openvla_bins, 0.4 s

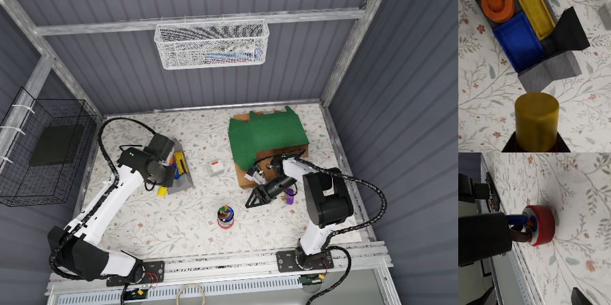R 83 199 911, -76 61 24, 40 14 90, 61. L -227 96 856, 0 29 96, 98 17 -5, 28. Camera 962, -1 -51 -86

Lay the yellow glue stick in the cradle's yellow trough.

128 128 128 128 128 128 164 130 73 125 144 124 99 67
